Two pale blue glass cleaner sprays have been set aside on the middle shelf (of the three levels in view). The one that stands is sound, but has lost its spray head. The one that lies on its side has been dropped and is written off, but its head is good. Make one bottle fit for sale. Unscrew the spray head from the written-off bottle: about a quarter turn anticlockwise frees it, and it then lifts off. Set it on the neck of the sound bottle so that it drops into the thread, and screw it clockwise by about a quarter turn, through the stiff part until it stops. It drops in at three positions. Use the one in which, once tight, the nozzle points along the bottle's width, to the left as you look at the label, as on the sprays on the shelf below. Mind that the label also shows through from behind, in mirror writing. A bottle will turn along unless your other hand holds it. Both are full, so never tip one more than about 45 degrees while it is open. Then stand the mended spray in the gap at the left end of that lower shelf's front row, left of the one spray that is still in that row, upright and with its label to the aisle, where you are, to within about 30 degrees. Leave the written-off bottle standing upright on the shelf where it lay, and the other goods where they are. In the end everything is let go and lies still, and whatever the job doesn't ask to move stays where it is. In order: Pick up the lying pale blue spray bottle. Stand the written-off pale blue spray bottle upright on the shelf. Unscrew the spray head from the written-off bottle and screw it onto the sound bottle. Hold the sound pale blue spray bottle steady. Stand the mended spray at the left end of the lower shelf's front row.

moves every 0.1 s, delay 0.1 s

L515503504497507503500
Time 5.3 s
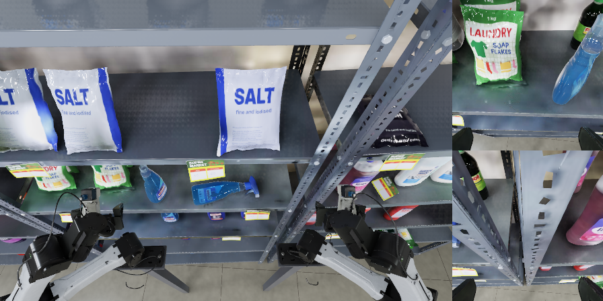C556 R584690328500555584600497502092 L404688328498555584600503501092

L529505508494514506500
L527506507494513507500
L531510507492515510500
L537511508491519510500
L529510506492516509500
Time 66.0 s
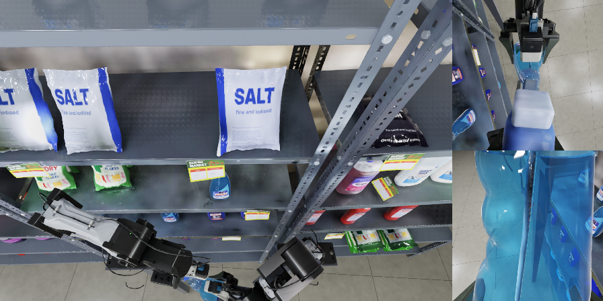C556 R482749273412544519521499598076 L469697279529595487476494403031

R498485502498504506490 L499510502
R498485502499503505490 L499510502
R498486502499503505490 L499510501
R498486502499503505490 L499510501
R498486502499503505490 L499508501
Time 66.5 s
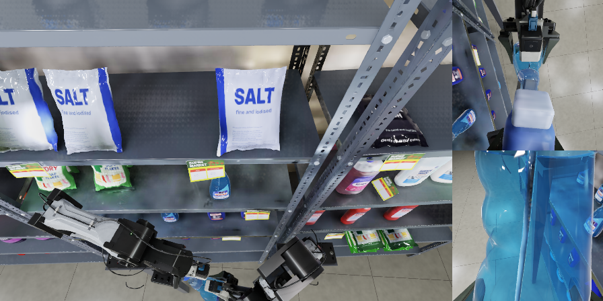C556 R482748274412543520522499598076 L469698279529595487476494403031

R498486502499503505490 L499507501
R498487502499503505490 L499507501
R498487502499503505490 L499507501
R498487501499503504490 L499506501
R498487501499503504490 L499507501
R498487501499503505490 L499505501
R497485501498503506490 L499504501
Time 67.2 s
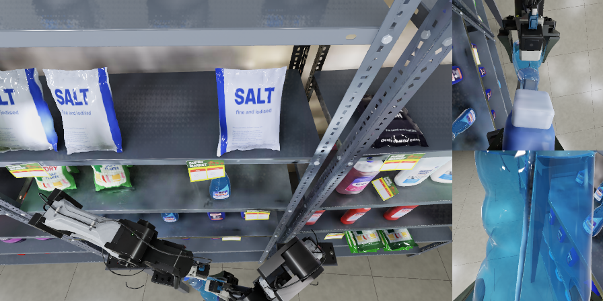C556 R482748274412544520522498598076 L469699279528595487476494403031

R497485501498503505490 L499504501
R498487501498503505490 L499504501
R498486501498503505490 L499504501
R497486501498503505490 L499504501
R498486501498503505490 L499503501
R497486501498502505490 L499502501
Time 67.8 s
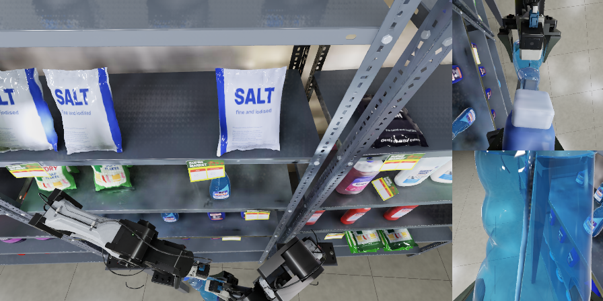C556 R482748274412543520522499598076 L469700280528595487476494403031

R497486501498502505490
R498486501499502505490
R498487501499503504490
R498487501499503504490
R498486501499502505490
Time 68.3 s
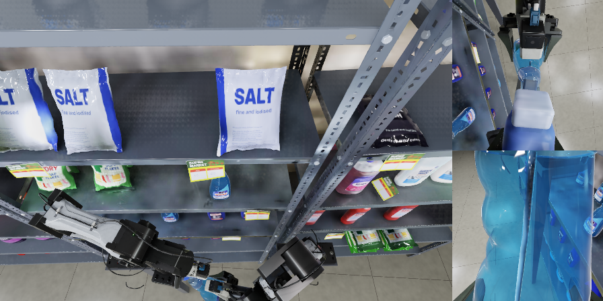C556 R482749274412544520522498598076 L469700280527595487476494403031

R496485501498502506490
R497485501498503505490
R498488502499503504490
R498487502499502504490
R497486501498502505490
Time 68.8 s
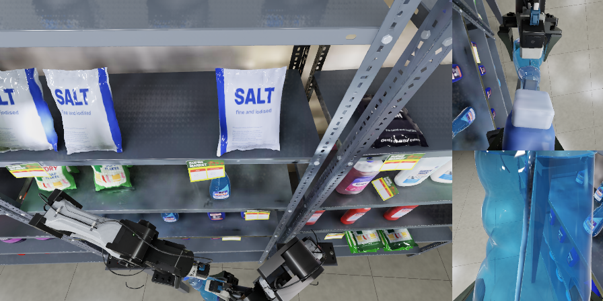C556 R482748274412543520522499598076 L469700280527595487476494403031

R497486501498503505490
R497486501498503505490 L499505498500499498490
R497486501498502505490 L498509497501498497490
R497486501499502505490 L497507498501498497490
R497486501499503505490 L499505499
R497487501499503504490 L502505500
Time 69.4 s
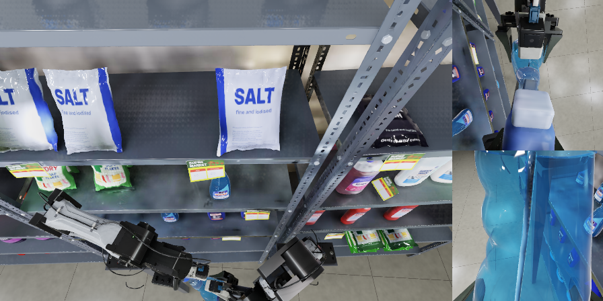C556 R482748274412543520522499598076 L469703279530595487478493403031

R497487501499502504490 L502507499
R497486501498502505490 L501506499
R496485501498502505490 L501506499
R497485501498502505490 L502506499
R497486501498502505490 L501505500
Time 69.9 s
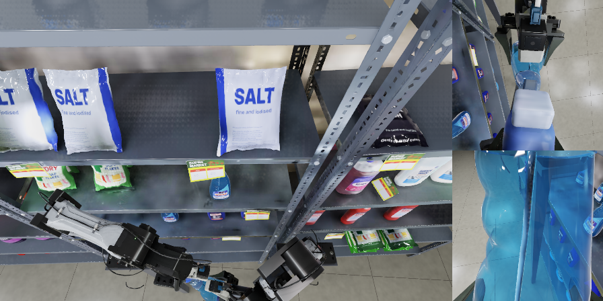C556 R482748274412543520522499598076 L470705279531594486479493403031

R497486501499502505490 L500503500
R497486501499502505490
R497487501499502504490
R497487501499503504490
R497487501499502504490
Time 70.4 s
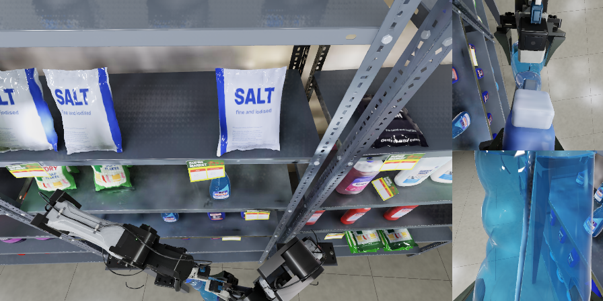C556 R482748274412543520522499598076 L470706279530594487479493403031

R497486501498502505490
R496485501498502505490
R497486501498502505490
R497486501498502505490
R497486501499502505490
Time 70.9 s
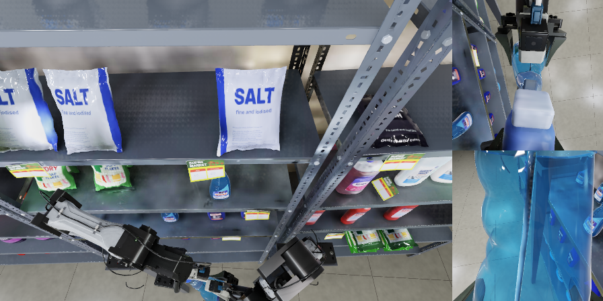C556 R482748274412543520522499598076 L470706279531594488478495402031

R497486501499502505490 L500502499501500501490
R497487501499502504490 L500504498
R498487501499503504490 L500505499
R498487501499503504490 L500506499
R497486501498502505490 L501506499
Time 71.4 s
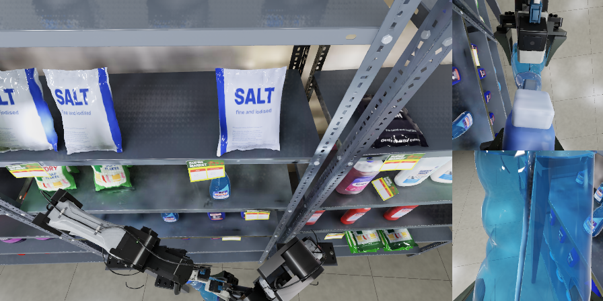C556 R482748274412544520522498598076 L470707278531595489478495402031

R496485501498502505490 L502506499
R497485501498502505490 L502507500
R497486501498502505490 L502508500
R497486501498502505490 L502508500
R497486501499502505490 L502508499
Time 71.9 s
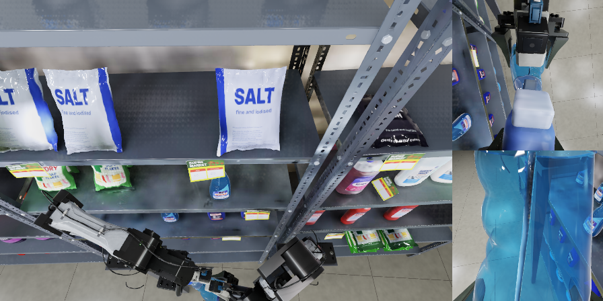C556 R482748274412543520522499598076 L471710278531594488478495402031

R497486501499502505490 L501509500
R497486501499502505490 L501510500500500501490
R497486501499503504490 L501511500500500499490
R497487501499503504490 L500511500500500498490
R497487501499502504490 L500509501
